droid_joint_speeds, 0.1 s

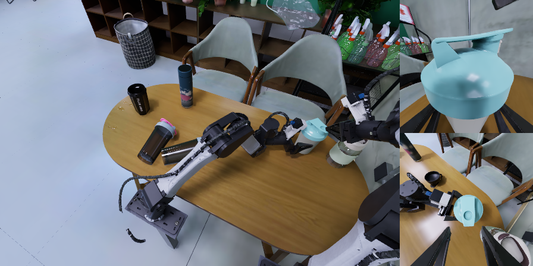R joints -10 110 101 -50 -38 -46, 478 -216 214, 50 53 -68, 72 -69 -1, 54. L joints -30 152 94 60 32 1, 519 -168 80, 47 -88 2, -88 -47 -3, 80. Camera -119 3 714, 56 28 -78, 46 -89 0

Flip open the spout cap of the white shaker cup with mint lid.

[0.00, 0.00, 0.00, 0.00, 0.00, 0.00, 0.42, 0.00, -0.02, 0.03, -0.15, 0.00, -0.03, 0.50]
